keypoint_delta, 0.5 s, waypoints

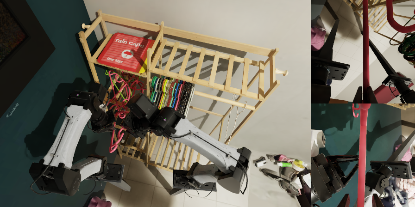R -112 641 272, -65 74 17, 63 65 -42, 31. L -183 715 296, 26 96 -2, 89 -23 39, 8. Camera 921, 1 86 51, 100 -1 0

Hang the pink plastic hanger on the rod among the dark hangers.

R498501501503501499496495501 L500500500493502497507498503
